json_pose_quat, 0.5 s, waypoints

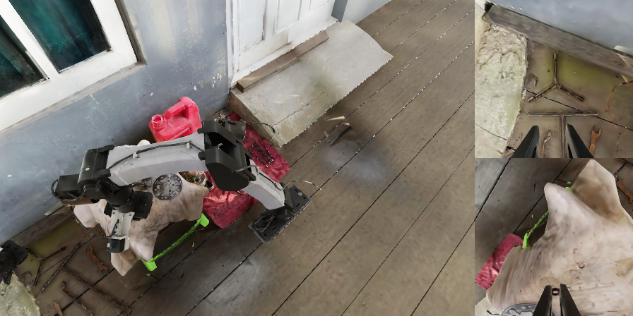R 231 31 343, 0 0 -100, 73 68 1, 10. L 448 408 181, 45 17 -88, 35 -94 -1, 29. Camera -120 -17 1014, 39 -34 -85, -66 -75 -1
{"right": {"position": [0.231, 0.031, 0.343], "rotation": [0.002, 0.400, 0.917, 0.002], "gripper": 0.010}, "left": {"position": [0.448, 0.408, 0.181], "rotation": [0.047, -0.954, -0.169, -0.244], "gripper": 0.029}}

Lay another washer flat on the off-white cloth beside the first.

{"right": {"position": [0.240, 0.044, 0.333], "rotation": [0.005, 0.388, 0.922, -0.008], "gripper": 0.004}, "left": {"position": [0.448, 0.408, 0.180], "rotation": [0.046, -0.954, -0.167, -0.244], "gripper": 0.030}}
